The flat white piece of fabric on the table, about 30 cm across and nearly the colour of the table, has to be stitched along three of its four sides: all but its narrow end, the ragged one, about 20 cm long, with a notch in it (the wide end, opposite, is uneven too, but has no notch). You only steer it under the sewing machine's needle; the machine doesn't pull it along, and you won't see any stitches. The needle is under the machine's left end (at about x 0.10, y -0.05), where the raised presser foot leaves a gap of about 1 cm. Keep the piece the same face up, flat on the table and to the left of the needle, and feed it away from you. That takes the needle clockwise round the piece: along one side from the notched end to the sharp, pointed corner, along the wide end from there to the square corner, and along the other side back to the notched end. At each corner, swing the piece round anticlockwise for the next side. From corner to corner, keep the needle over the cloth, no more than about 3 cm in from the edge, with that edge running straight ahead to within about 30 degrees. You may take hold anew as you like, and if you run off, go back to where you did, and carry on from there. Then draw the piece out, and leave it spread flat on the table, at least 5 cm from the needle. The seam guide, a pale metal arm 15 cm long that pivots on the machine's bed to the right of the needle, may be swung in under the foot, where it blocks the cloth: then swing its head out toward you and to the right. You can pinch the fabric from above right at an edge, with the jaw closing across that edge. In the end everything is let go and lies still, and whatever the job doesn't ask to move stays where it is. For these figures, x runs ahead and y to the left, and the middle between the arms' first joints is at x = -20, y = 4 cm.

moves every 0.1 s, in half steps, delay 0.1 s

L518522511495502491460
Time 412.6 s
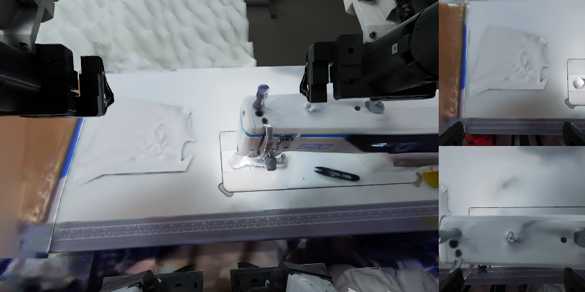C563 R539558304500589546600497507093 L447557297496589546600502506093

L535546521490506483460
L551564529488508475460
L545552527492506477460
L548548528493506476460
L553548532494506473474
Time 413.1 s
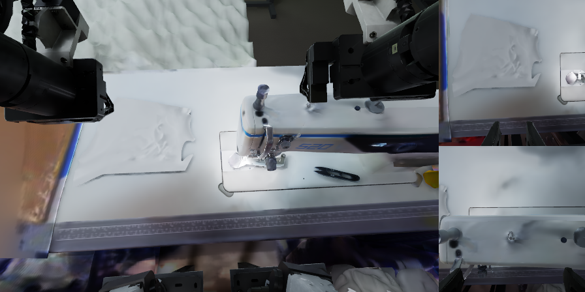C563 R539558304500589546600497507093 L452566300504592540600494503018

L562560536489508469491
L549548530492506474500
L551546529492506474500
L555548528493506472500
L564560532488508467500
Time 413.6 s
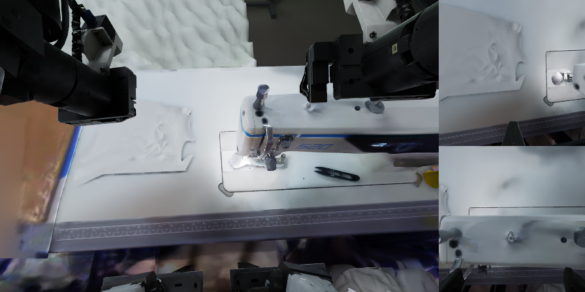C563 R539558304500589546600497507093 L460576305518592534598481500000

L552548526490506474500
L553546525491506473500
L558546525492508470500
L566560527488510467500
L554550522489508472500
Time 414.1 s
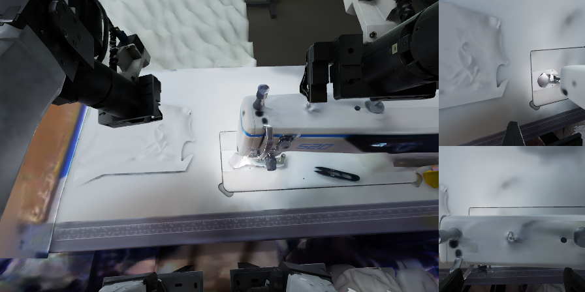C563 R539558304500589546600497507093 L469587310533591526594467498000

L556548521489508472500
L559546522490506471500
L568558523487508466500
L556548517489506472500
L557546518489508472500
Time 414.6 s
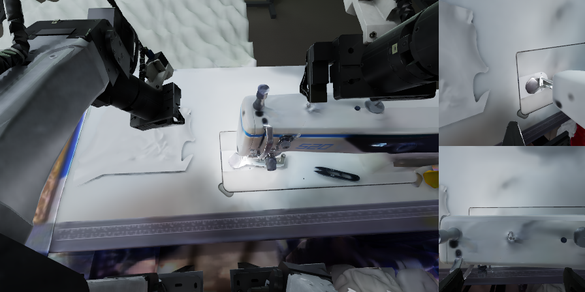C563 R539558304500589546600497507093 L478599315546587518588453497000

L559546519489508469500
L569558520486510467500
L557546511486508471500
L559544510488506470500
L562544511487508468500
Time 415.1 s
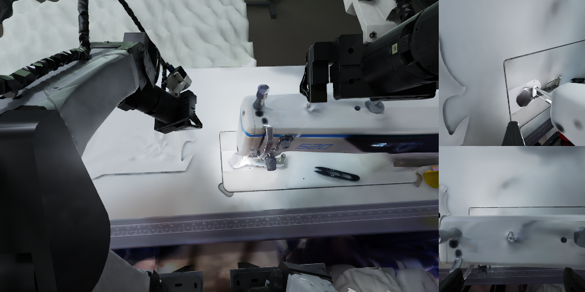C563 R539558304500589546600497507093 L487610320558581510581442497000

L570558513485508465500
L559548506486508471500
L559540506490506474500
L562536508493504476500
L572552505489504476500
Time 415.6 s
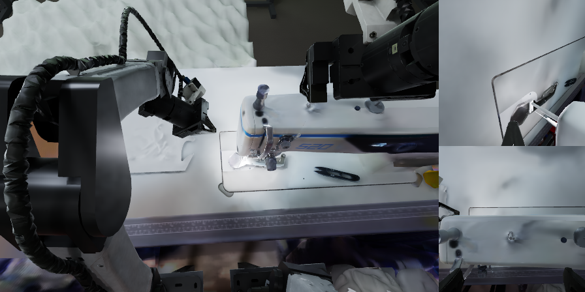C563 R539558304500589546600497507093 L496620323569573503573431497000

L557546500489504481500
L553542493489502485500
L552536491493500488500
L540526466492488491500
L525520442489476493500
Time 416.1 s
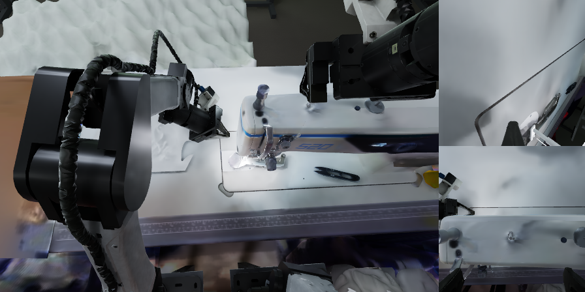C563 R539558304500589546600497507093 L505630323573569500569427497000

L508504429490466494500
L498496432496462500500
L501498437499460503500
L504498442501458502500
L509498444503456501500
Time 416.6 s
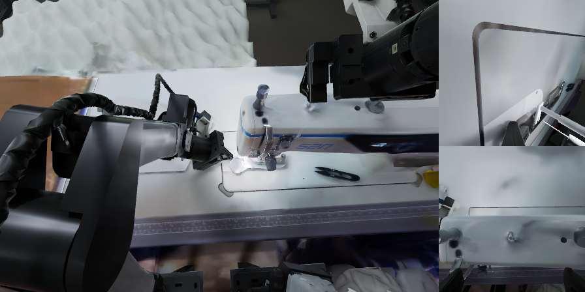C563 R539558304500589546600497507093 L507631307573567512566426513000

L513498446504454502500
L520498450501452502500
L523500452501450502500
L526500457501450502500
L527500459500450504500
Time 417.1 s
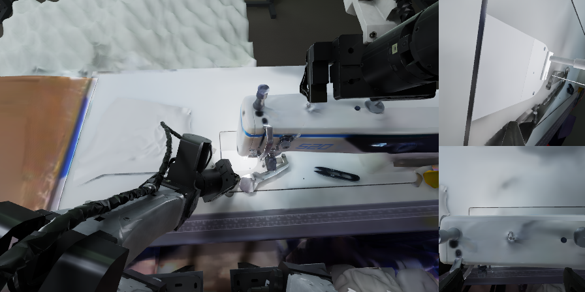C563 R539558304500589546600497507093 L511631293567568531563426525000

L529500463499450510500
L530500467499448514500
L530500472499446514500
L527502478501444513500
L518500492500448509500
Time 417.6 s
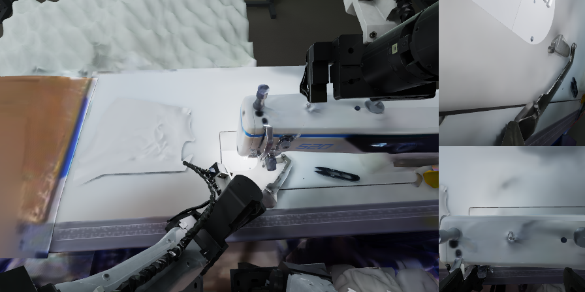C563 R539558304500589546600497507093 L523631281556571543562430536000

L512502500499456505500
L486492512499466503500
L467484514499476503500
L440454509502486503500
L422430505502490503500
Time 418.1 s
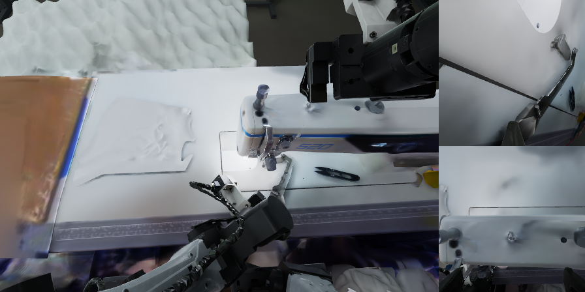C563 R539558304500589546600497507093 L524629279546572552555431547000

L433450499499494505500
L454494487494502513500
L475530480488506519500
L487528485490506515500
L492512491495504507500
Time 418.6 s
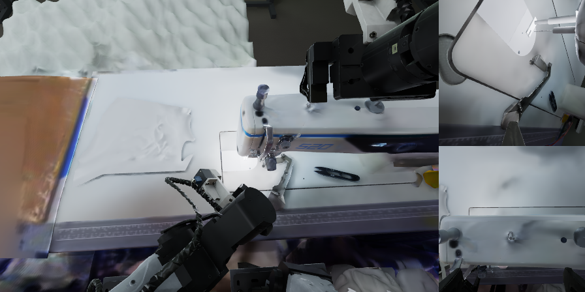C563 R539558304500589546600497507093 L516620280545571555552430548000

L495506496499502505500
L496504498
hold
hold
hold
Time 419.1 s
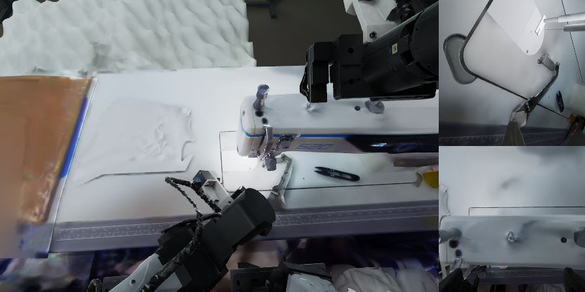C563 R539558304500589546600497507093 L515622279543573553555432549000

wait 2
L473488506504510502540
L444480511507518508540
L445480508506520506526
L451494498507534512500
L455510489505548520500
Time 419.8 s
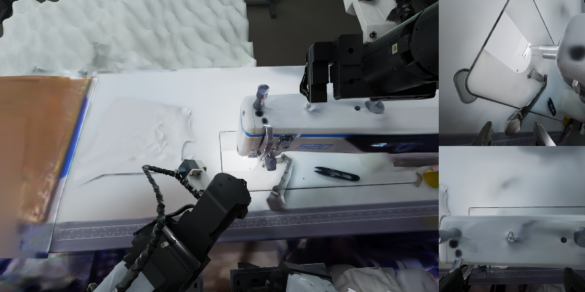C563 R539558304500589546600497507093 L508616284544570557556429543040

L448508497506554522500
L453498502510560522500
L462490506514566520500
L471480514518570515500
L475476521520572514500
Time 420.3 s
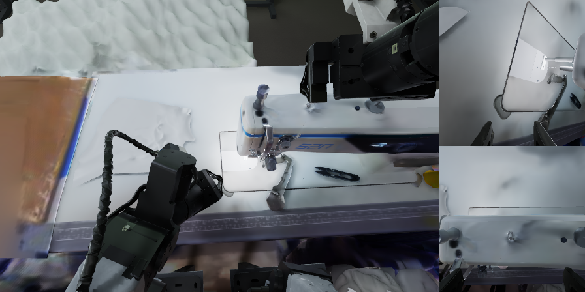C563 R539558304500589546600497507093 L495618287544575549572438530040

L476478523520572514500
L479476528521572513500
L478478531523570512500
L478480533523568512500
L476482534523566512500
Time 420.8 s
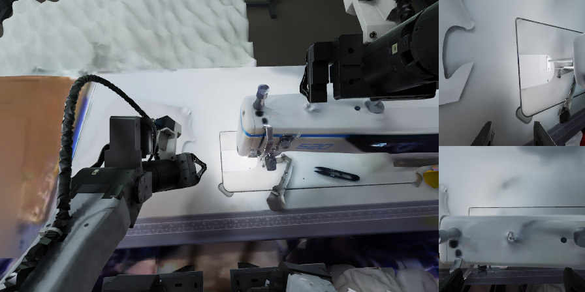C563 R539558304500589546600497507093 L484615296551578537585447495040

L477484536521564513500
L477486536520562511500
L478488538520562511500
L476488539518560511500
L479490540518560511500
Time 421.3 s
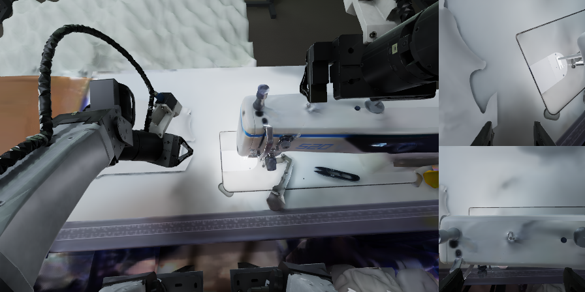C563 R539558304500589546600497507093 L476614306552581528583460461040

L479492540518558511500
L480496537515556510500
L478498538513554511500
L476500539512554514500
L475502537512552514500
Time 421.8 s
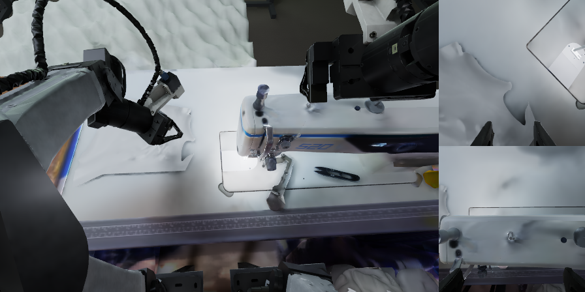C563 R539558304500589546600497507093 L470613319552583520567475431040

L475506537511552515500
L475508537510552513500
L476510539508552514500
L477512536508552514500
L479514535506550515500
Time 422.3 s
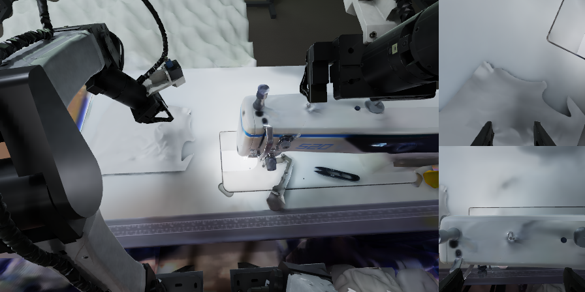C563 R539558304500589546600497507093 L464613332546588514544491411040

L482516533506550515500
L485520534506550515500
L485522534505550513500
L489528534503552514500
L494530533503552514500
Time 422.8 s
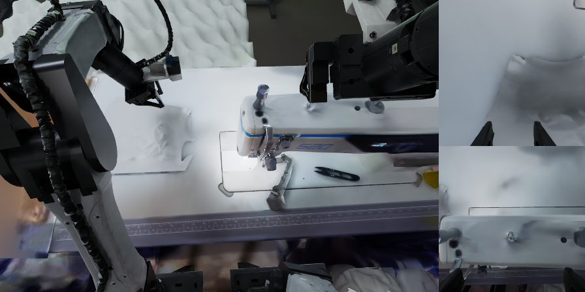C563 R539558304500589546600497507093 L457616345538592512516506401040

L500540525501550513500
L503542514499544510500
L505542504495536507500
L508540493492524502500
L511536487488514500500
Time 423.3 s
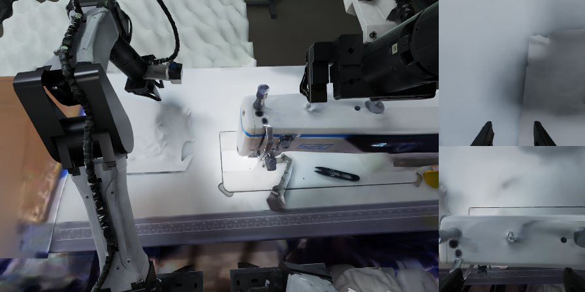C563 R539558304500589546600497507093 L454622354530595509489513401040

L513534483486506496500
L514530485486502496500
L514530485488502495500
L514530485488502495500
L515530487488500495500
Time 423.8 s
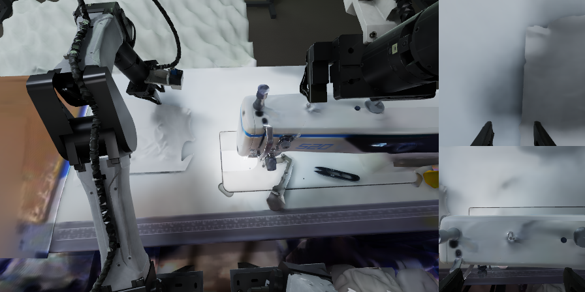C563 R539558304500589546600497507093 L454626354529596506484511402040

L515530487488500495500
L516524488490500494500
L515516489491500496500
L516512491493500495500
L515512489493500495500
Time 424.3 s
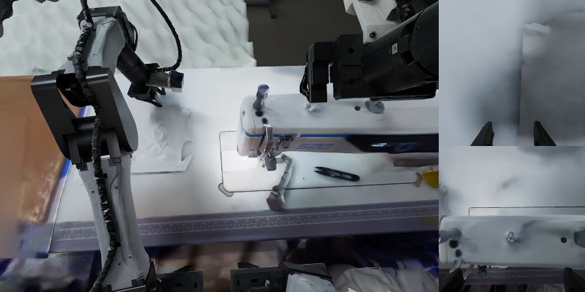C563 R539558304500589546600497507093 L454628354529596504484509402040

L516512488492500493500
L515512489493500495500
L513508490493500495500
L508500493495498496500
L506500494
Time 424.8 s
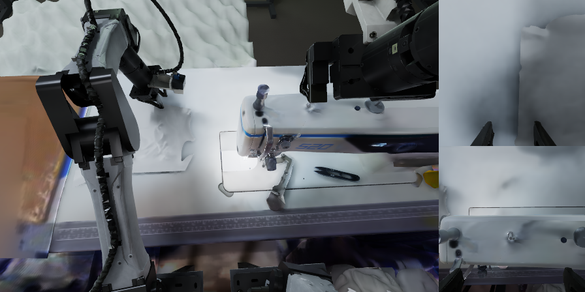C563 R539558304500589546600497507093 L455630353529596502483507402040

L504500495
hold
hold
hold
hold
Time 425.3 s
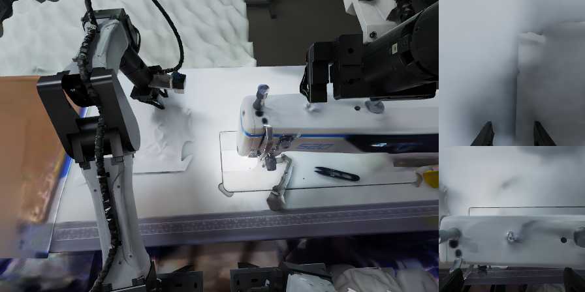C563 R539558304500589546600497507093 L456630353531595501484506401040

hold
L500502500500500500460
L500502500500500500460
L500502500500500500482
L500502500500500500492
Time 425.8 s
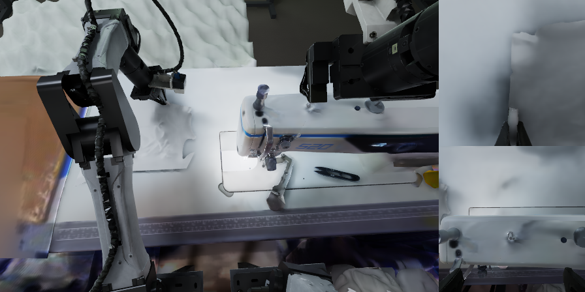C563 R539558304500589546600497507093 L456630353531595500484505401009

L498500501500500500492
L498502501500500500492
L500502500
hold
hold
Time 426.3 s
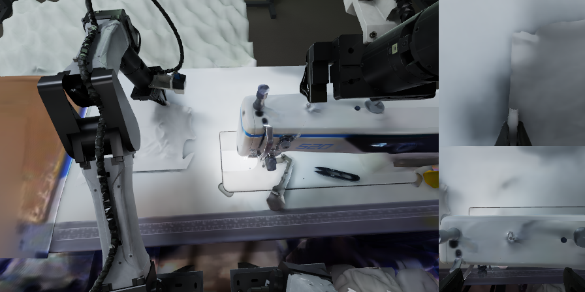C563 R539558304500589546600497507093 L456630353531595500484505401009

hold
L498498508503494501492
L497496515504486500492
L493496527504474500492
L489494536506462499492
L478494542507454501492
L471494546507450501492
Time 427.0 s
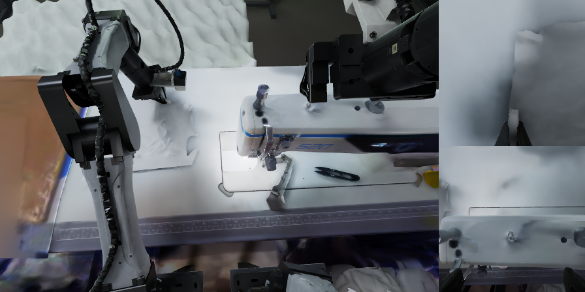C563 R539558304500589546600497507093 L456630355531595503496505400009

L463494544505448501492
L452494541505446501492
L440494532504446502492
L432494525502446503492
L426494508499446503492
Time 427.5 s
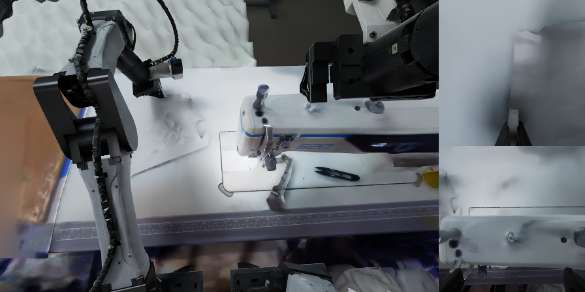C563 R539558304500589546600497507093 L452630360530595512524505403009

L425496494497444502492
L426496471495444503492
L426498455493444504492
L437498434493444504492
L450498425493446504492
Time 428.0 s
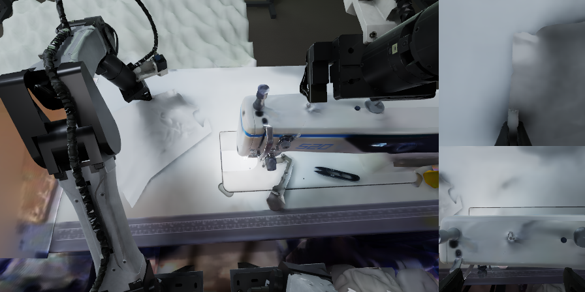C563 R539558304500589546600497507093 L444630357528594518550502413009

L464498440496458505492
L481498442497464506492
L495498438499468507492
L506498421496468505492
L516498419496470505492
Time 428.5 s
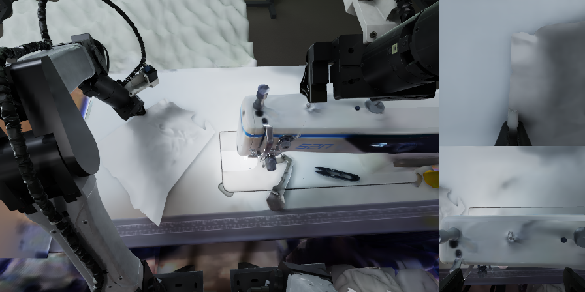C563 R539558304500589546600497507093 L441630342524595522570499429009

L526498428499472505492
L531498429501474506492
L543498434500478504492
L549498437500482504492
L549498444500484504492
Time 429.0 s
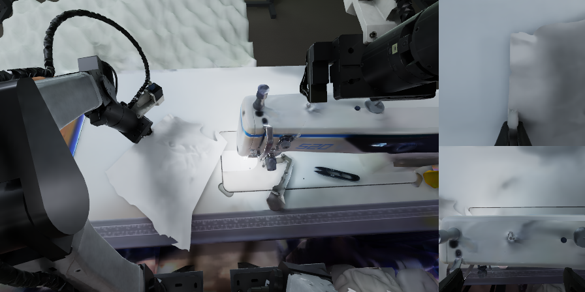C563 R539558304500589546600497507093 L449630326520595524580498439009

L535498460500486504492
L528498468500488504492
L522498474500490504492
L524498470500494504492
L524498470499496503492
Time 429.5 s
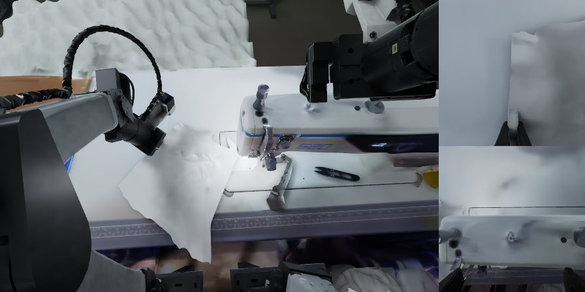C563 R539558304500589546600497507093 L457630319519595525583499444009

L518498476499496503492
L516498479499496503492
L512498481498496504492
L513498479
L513498479
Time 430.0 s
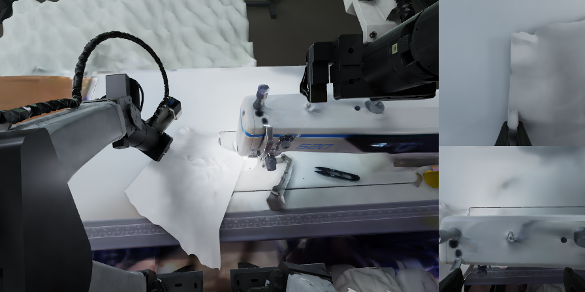C563 R539558304500589546600497507093 L461630316519595525583498444009

L510498478
L506498483
L501498486
L498498488500498504492
L496498489
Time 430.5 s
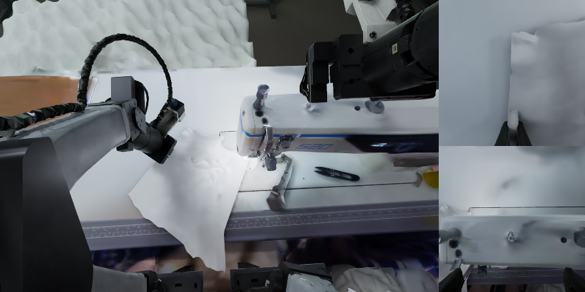C563 R539558304500589546600497507093 L463630314519595525583498445009

L496496489
L496498489
L497498490
L494498494
L496498498
